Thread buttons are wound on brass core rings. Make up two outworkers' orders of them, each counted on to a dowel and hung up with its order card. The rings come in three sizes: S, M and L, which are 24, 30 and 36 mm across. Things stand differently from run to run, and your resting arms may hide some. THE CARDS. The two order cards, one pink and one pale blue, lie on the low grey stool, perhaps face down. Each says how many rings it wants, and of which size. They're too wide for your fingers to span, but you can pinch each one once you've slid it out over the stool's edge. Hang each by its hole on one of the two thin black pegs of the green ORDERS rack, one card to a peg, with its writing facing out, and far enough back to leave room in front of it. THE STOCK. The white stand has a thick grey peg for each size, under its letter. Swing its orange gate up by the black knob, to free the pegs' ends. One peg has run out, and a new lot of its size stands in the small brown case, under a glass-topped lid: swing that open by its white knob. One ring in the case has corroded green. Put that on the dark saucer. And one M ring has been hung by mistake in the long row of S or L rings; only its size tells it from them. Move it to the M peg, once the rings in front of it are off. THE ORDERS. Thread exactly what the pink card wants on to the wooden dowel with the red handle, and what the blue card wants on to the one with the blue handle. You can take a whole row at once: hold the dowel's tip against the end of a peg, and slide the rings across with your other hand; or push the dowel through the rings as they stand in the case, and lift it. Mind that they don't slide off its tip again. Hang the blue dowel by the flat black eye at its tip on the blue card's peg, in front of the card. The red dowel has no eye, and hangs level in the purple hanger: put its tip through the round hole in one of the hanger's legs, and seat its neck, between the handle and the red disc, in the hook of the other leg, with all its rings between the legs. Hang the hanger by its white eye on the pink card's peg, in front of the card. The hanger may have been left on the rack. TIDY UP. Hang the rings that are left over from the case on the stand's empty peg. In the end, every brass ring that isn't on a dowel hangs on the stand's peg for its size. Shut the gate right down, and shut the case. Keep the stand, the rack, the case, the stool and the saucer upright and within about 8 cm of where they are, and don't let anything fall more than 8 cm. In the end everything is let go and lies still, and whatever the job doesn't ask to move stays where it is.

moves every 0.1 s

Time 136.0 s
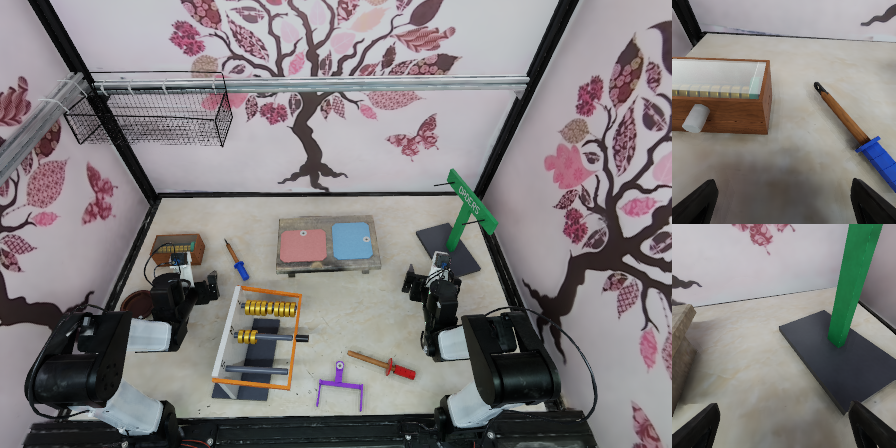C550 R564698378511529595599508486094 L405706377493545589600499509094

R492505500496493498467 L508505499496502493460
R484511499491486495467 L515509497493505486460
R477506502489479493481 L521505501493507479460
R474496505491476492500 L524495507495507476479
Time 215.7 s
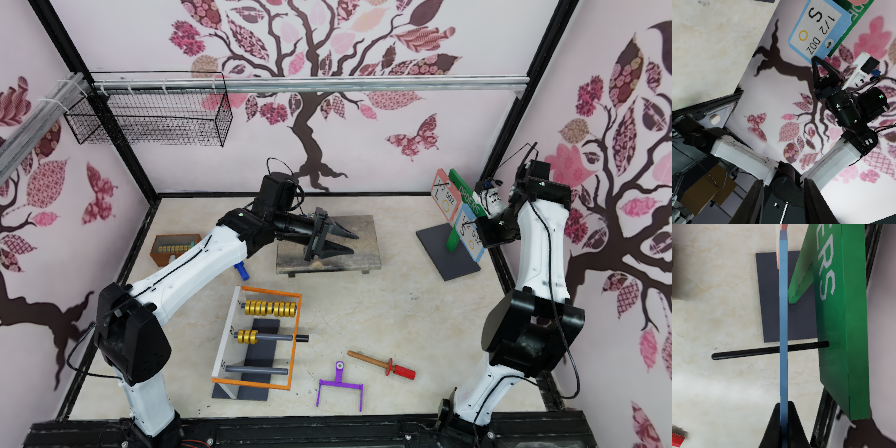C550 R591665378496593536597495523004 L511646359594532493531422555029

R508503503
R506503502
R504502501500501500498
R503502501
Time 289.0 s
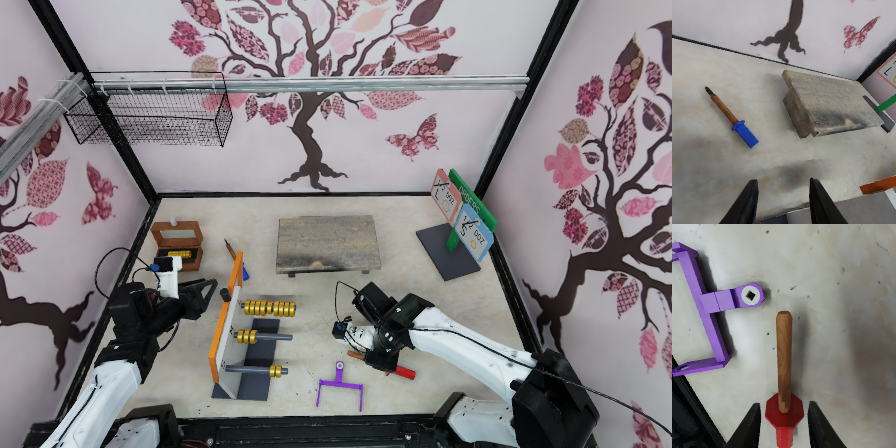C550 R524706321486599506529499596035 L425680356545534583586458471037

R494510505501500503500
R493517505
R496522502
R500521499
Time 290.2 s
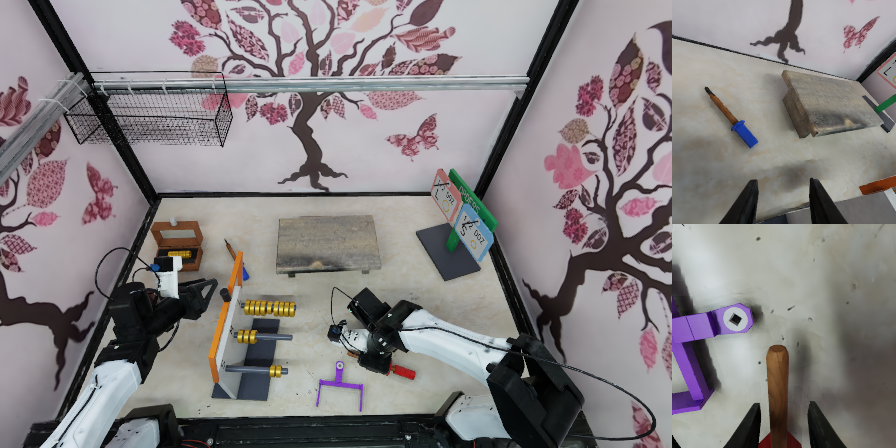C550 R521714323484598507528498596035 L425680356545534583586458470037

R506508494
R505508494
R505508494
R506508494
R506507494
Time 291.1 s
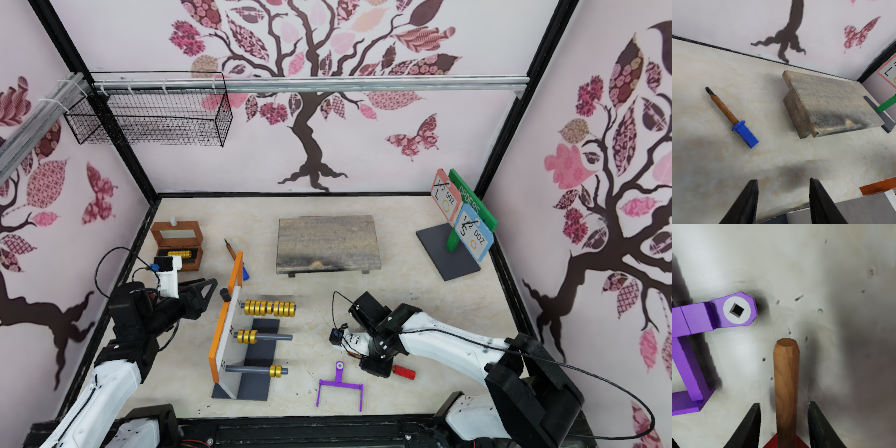C550 R522716321485599505529499596035 L425680357545534583586458471037

hold
hold
R500500501500500500466
R500500501500500500466
R500500500500500500486
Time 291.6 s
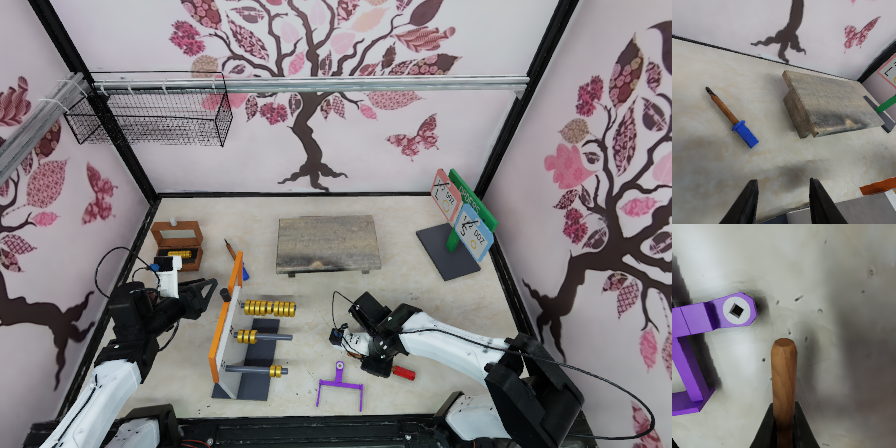C550 R522716321485599505529499596012 L425680357545534583586458471037

R500500500500500500490
R501500500500500500490
R501500500500500500490
R503496498499500498490
R505493495497499497490
R507483493496500497490
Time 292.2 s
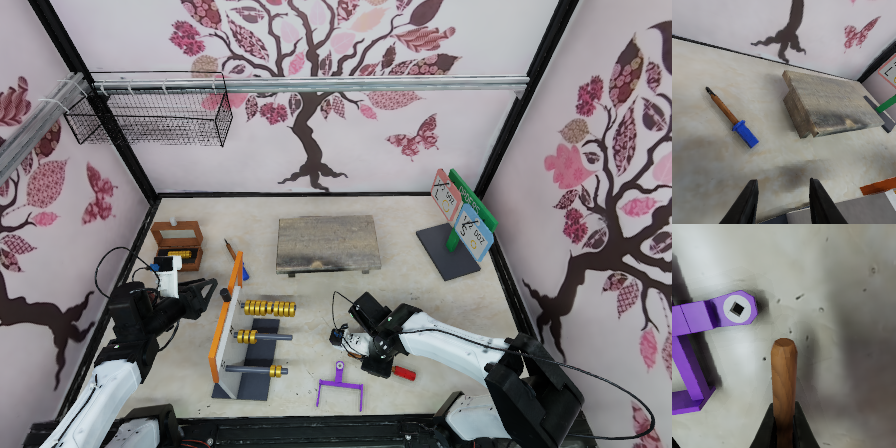C550 R523716320486599504529500596012 L425680357545534583586458471037

R507473493496500497490
R493464504498502503490
R481461513500504508490
R479467514499505509490
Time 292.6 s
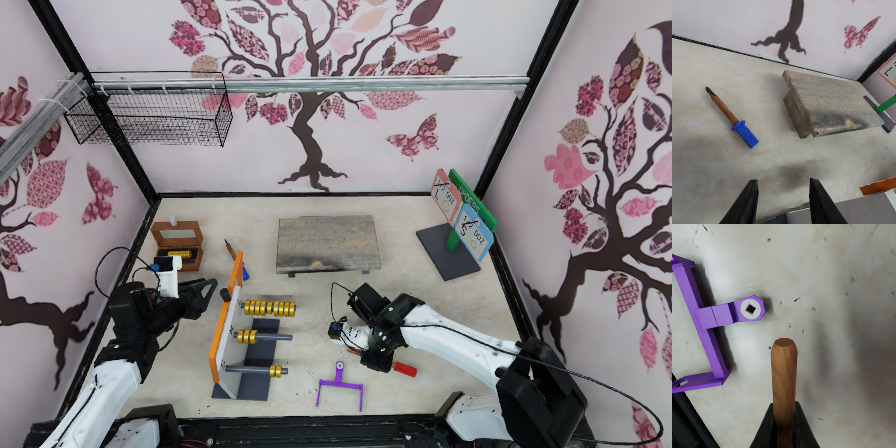C550 R521708322484599503530502596012 L425680357545534583586458471037

R475473517498507511490
R472479520495509511490
R467479525495511513490
R473482521496509511490
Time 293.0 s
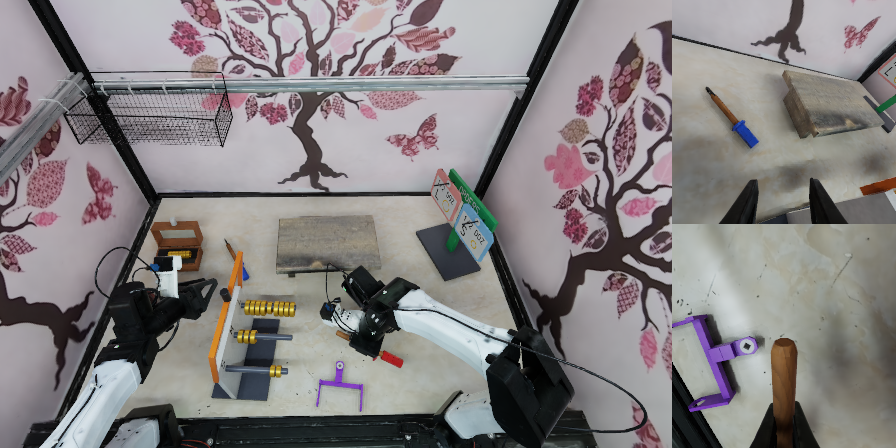C550 R513703328476597502537508593012 L425680357545534583586458471037

R471481523497509513490
R468481526496510514490
R462480533496512515490
R468482527498509513490
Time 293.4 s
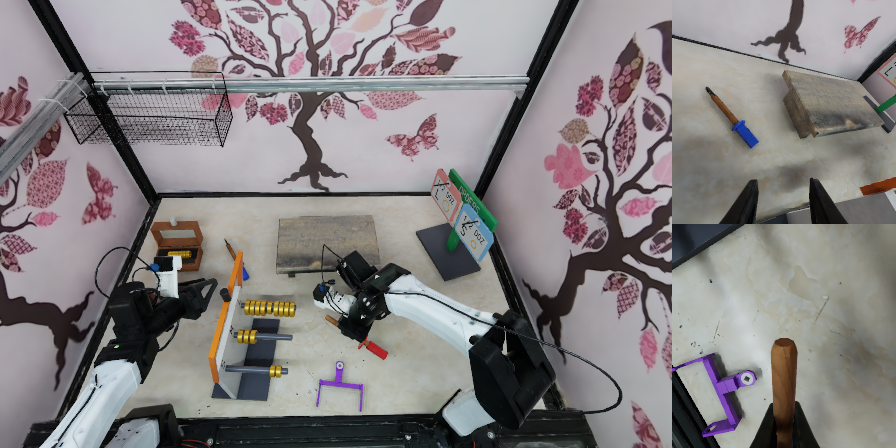C550 R506700335467595500545515588012 L425680357545534583586458471037

R468481527498509513490
R467479528497510514490
R462477535497512516490
R468480529498509514490
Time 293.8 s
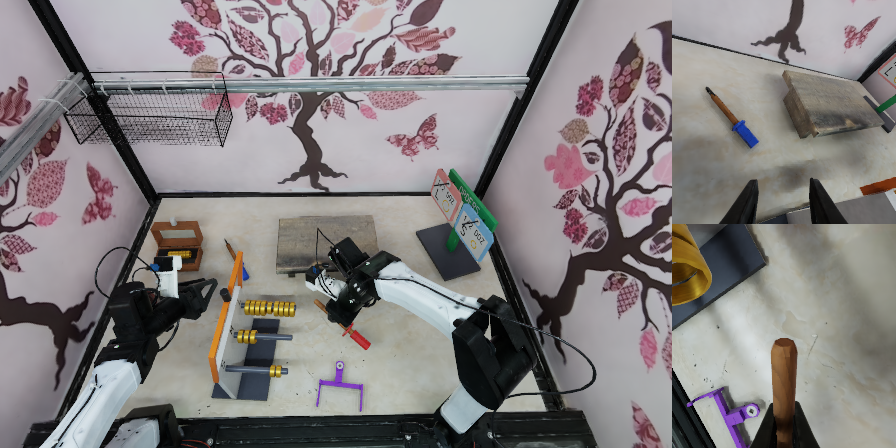C550 R497697342459591501552523583012 L425680357545534583586458471037

R468479529498509514490
R466478531497510515490
R461476537497511516490
R468479530498509514490
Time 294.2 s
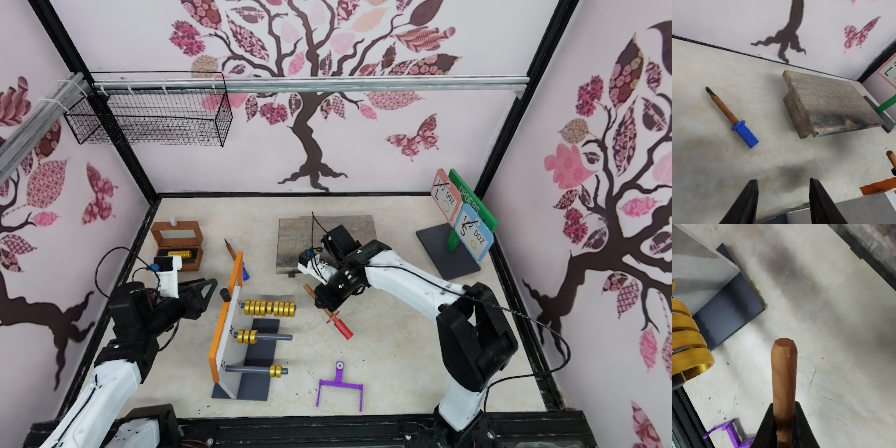C550 R489695350451587502557531576012 L425680357545534583586458471037

R468478530499509514490
R467476531498510515490
R461473537498511517490
R468476532499509515490
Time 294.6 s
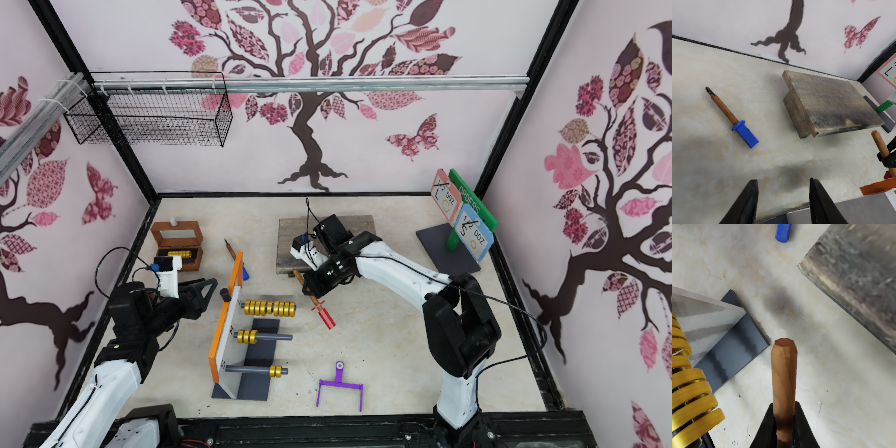C550 R481692358443582504561539569012 L425680357545534583586458471037

R468475531499509515490
R466474532499510516490
R460471538499511517490
R467474531500508515490
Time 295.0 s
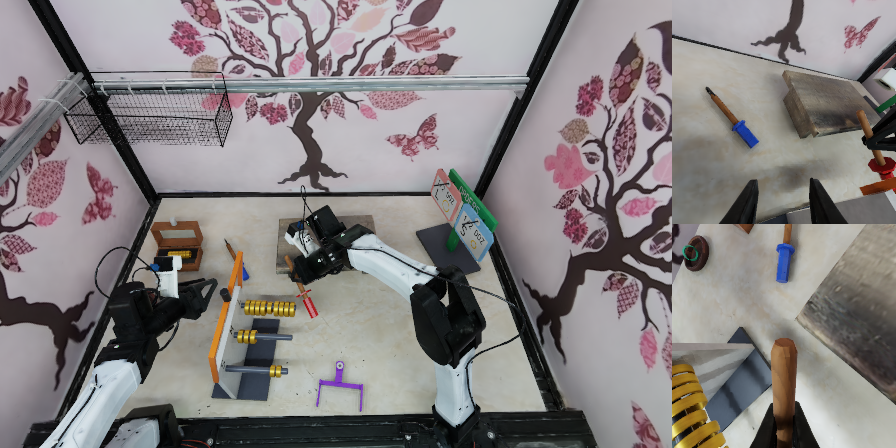C550 R473690366436577507564547561012 L425680357545534583586458471037

R465474530500508515490
R464473530500508516490
R457470535500510518490
R463472529501508516490
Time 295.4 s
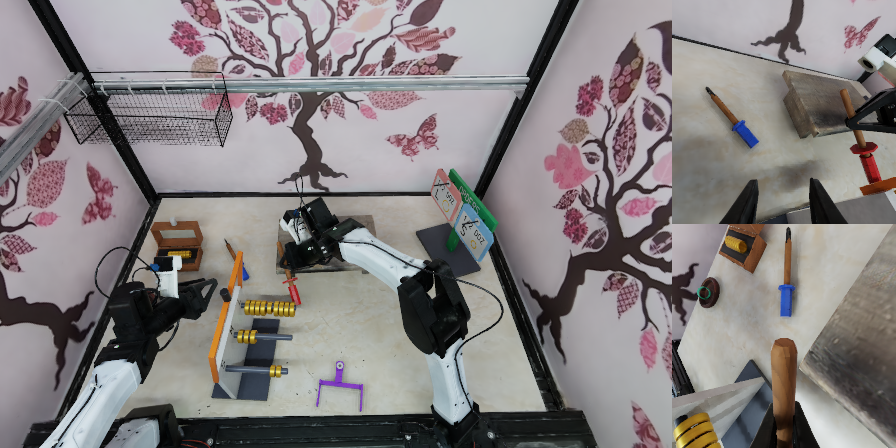C550 R465688374431571512565555552012 L425680357545534583586458471037

R460470526501508517490
R456468525500509518490
R452465527501510519490
R449465526501510520490
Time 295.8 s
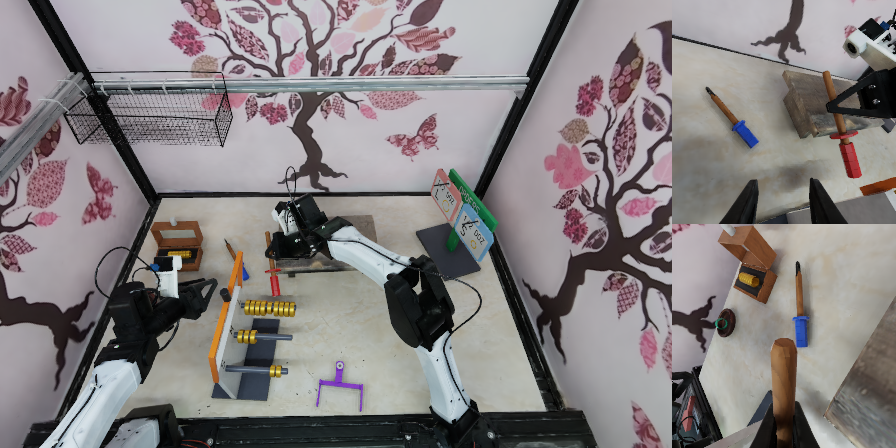C550 R455685380425564517564564543012 L425680357545534583586458471036

R449466525500511520490
R450466525501511519490
R463468521503509515490
R468470513504508514490
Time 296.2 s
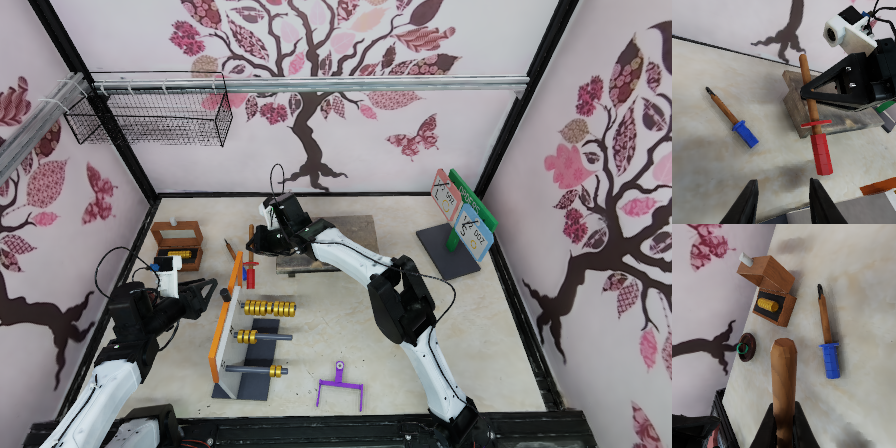C550 R443683384420556521560573534012 L425680357545534583586458471036

R471470508504508513490
R470470506505507513490
R471473504505506512490
R474474505506505511490
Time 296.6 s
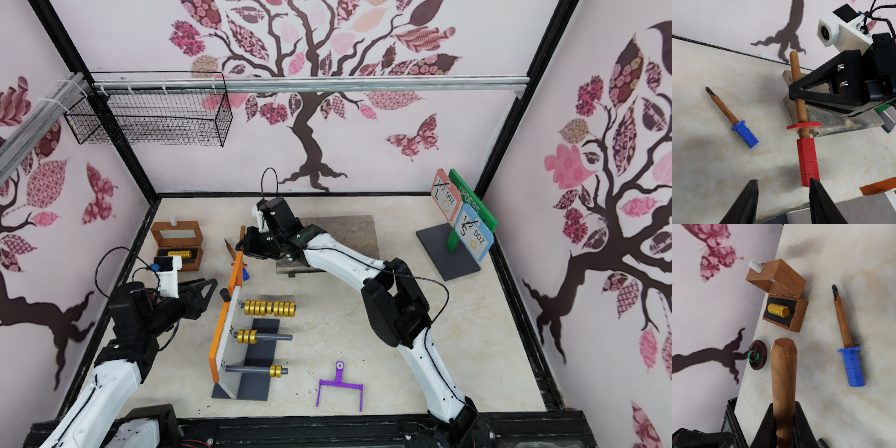C550 R436682382418552523557576529012 L425680357545534583586458471036

R478472508506505511490
R481471510507505510490
R482470509507504510490
R483470508507503510490
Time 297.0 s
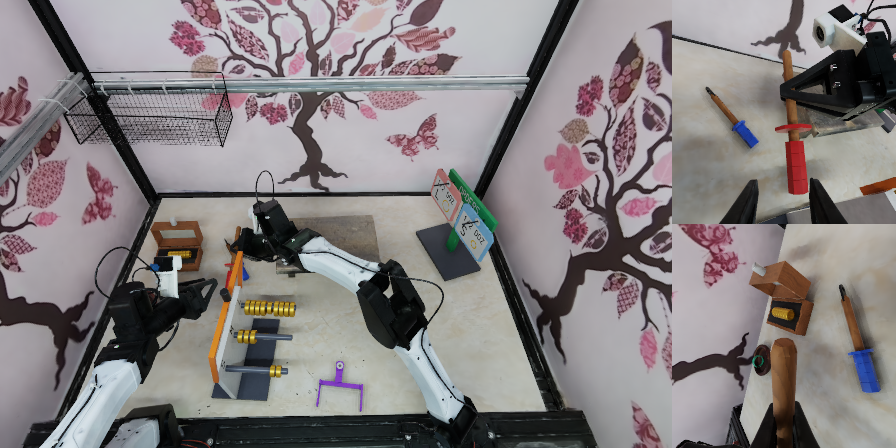C550 R433682382418551526556578526012 L425680357545534583586458471036

R484472506507502509490
R485474504507501508490
R486475505508501507490
R488474506508500507490
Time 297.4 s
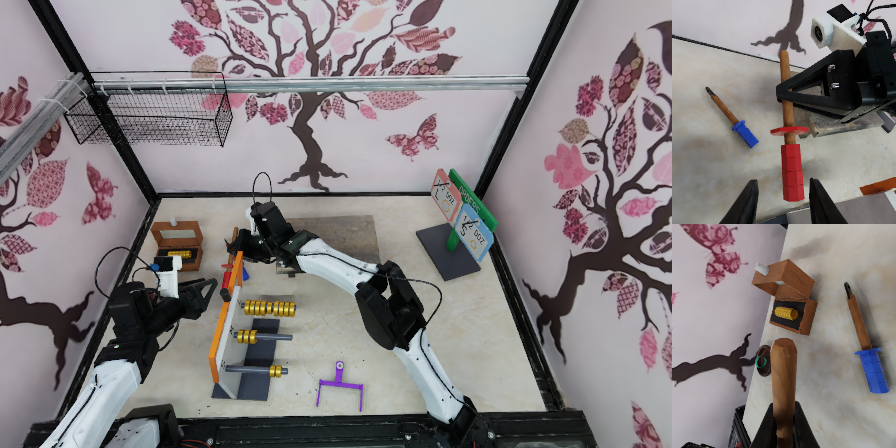C550 R432682381417550526556579526012 L425680357545534583586458471036

R489474508508500507490
R490474508508500508490
R490474508508500507490
R491474508507501507490
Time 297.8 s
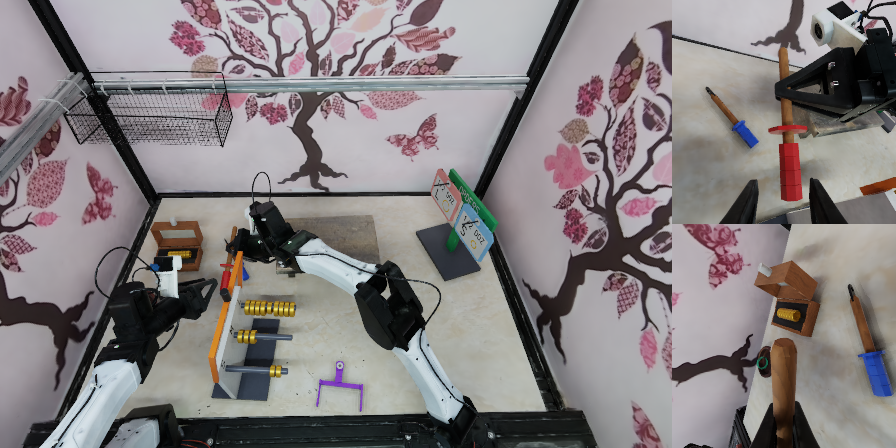C550 R431681382417548527555579527012 L425680357545534583586458471036

R492477507507501506490
R494483505505500505490
R496491502503500503490
R498496500
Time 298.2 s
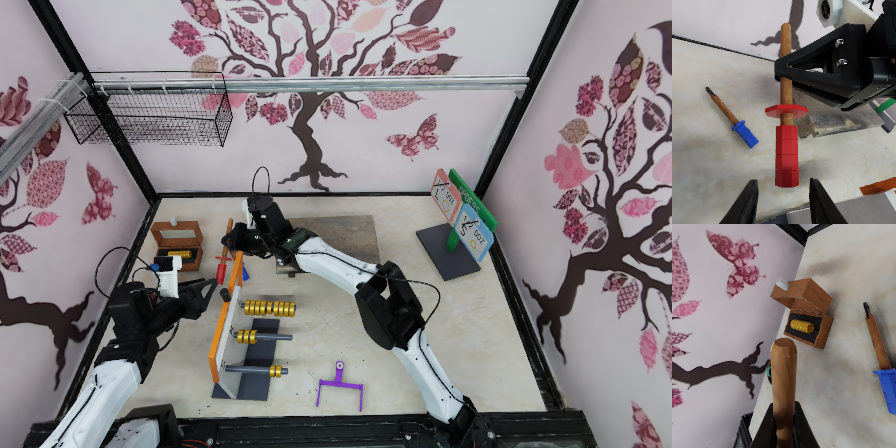C550 R429675383415543530551580531012 L425680357545534583586458471036

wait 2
R501502500
R501502500
R501502500
R501502500
R501502500
R501502500
R501502500
R501502500
R501502500
R501502500
R501502500
R501502500
R501502500
R501502500 L503499508502500500500
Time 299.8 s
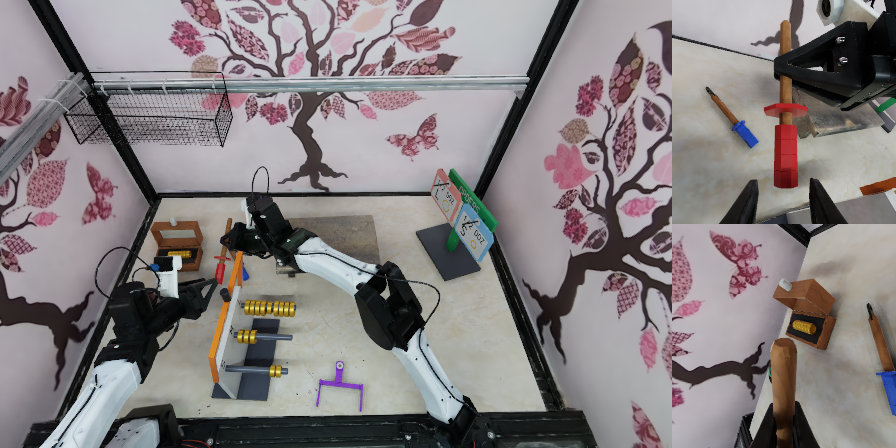C550 R429675383414542530550580532012 L425680357545534583586458471036

R501502500 L506498515
R501502500 L505496516503499500500
R501502500 L503494516504498500500
R501502500 L502492515505498500500
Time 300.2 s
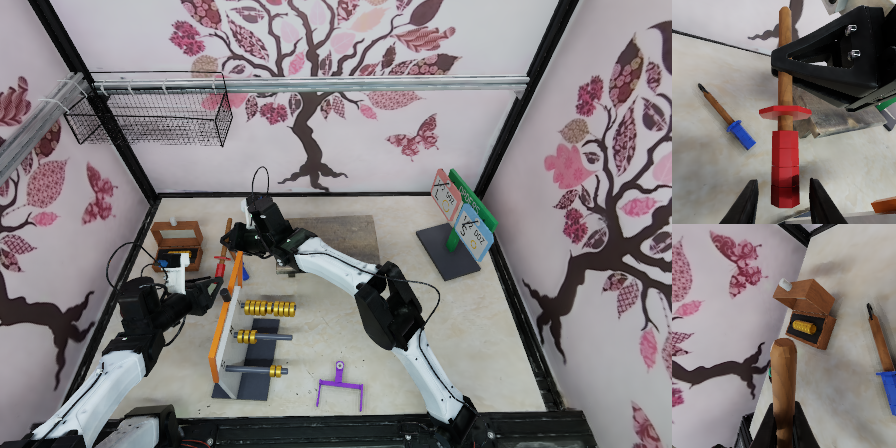C550 R429675383414542530550580532012 L428683360546536581586458470036

L503493515505499500500
R501502500 L503495514504499499500
L503494512504498499500
L503493512504498500500
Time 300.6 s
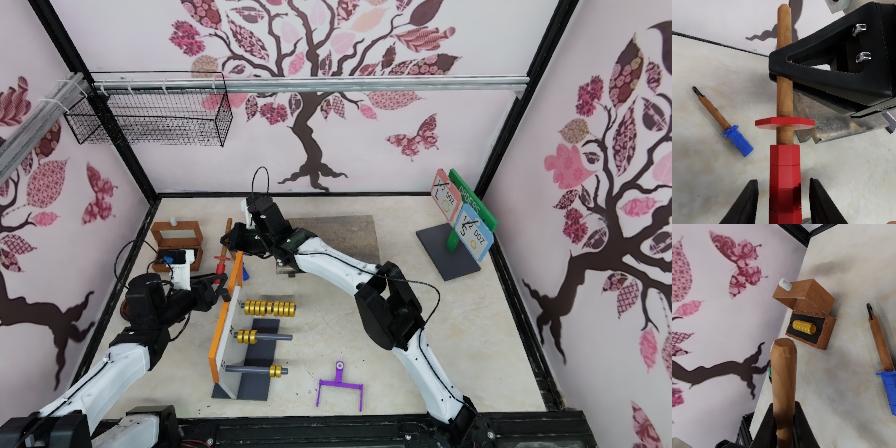C550 R429675383414542530550580531012 L429684363546536581585457470036

L501492510504498500500
L500494508503499500500
L500496506
L500497504502499500464
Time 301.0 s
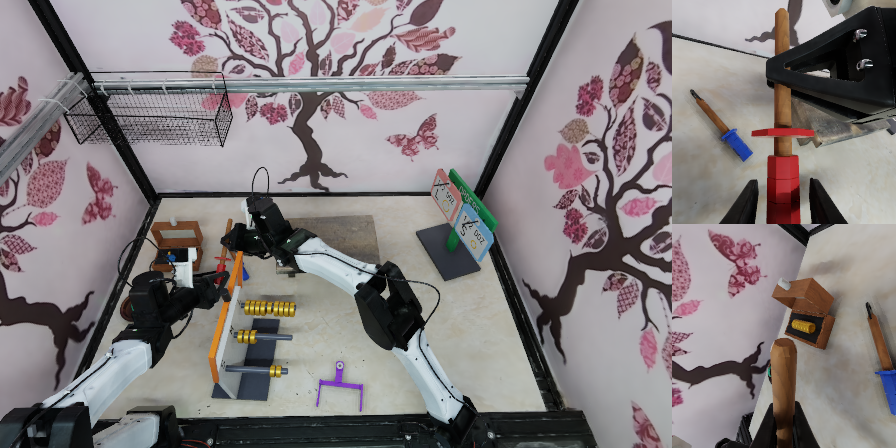C550 R429676383414542529551580531012 L430684364546535581585458470028

L500496504502499500464
L499495503502499500481
L499495503502499500481
L499495503502499500481
L499495503
L499495503
L499495503
L499495503
L499495503
L499495503
L499495502
L499495502
L499495502
L499495502
L499495502
L499495502
L500495502
L500496502
L500496502
L500496501
L500496501
L500496501
L500496501
L500496501
L500496501
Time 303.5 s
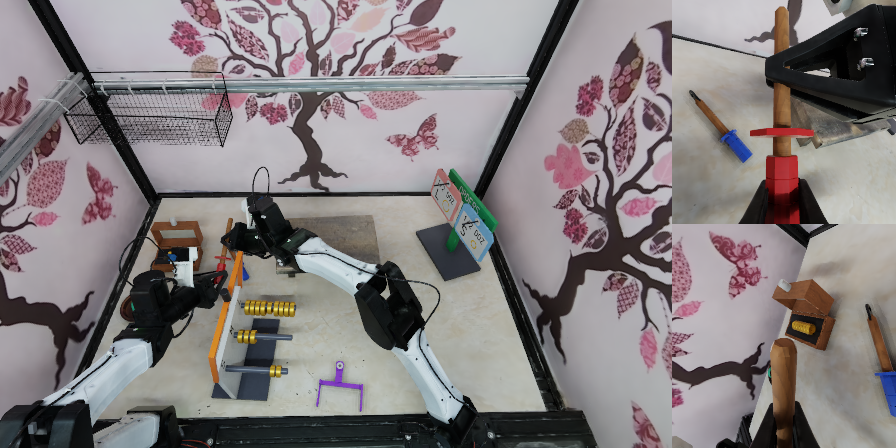C550 R429675383414542530550580531012 L430684365546535581585458470020

L500497501
L500497501
L500497501
L500497501
R500501499499500499526 L500497501
R500501499499500499526 L500497501
R500501499499500499520
L501509496497501500490
